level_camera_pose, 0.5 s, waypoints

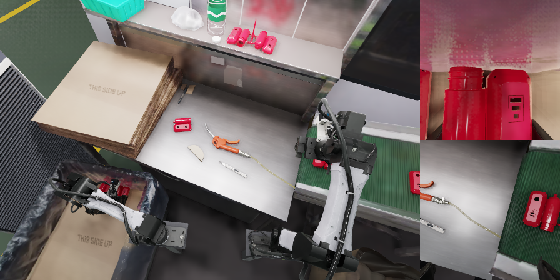R 348 643 351, 6 86 51, 99 0 -12, 92. L -474 1206 353, 14 83 55, 98 -5 -17, 71. Camera 962, 1 86 51, 100 -2 0
R587661338506586551599500488092 L382801338514583555598495483071

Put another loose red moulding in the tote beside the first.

L378803340511582556598499483060
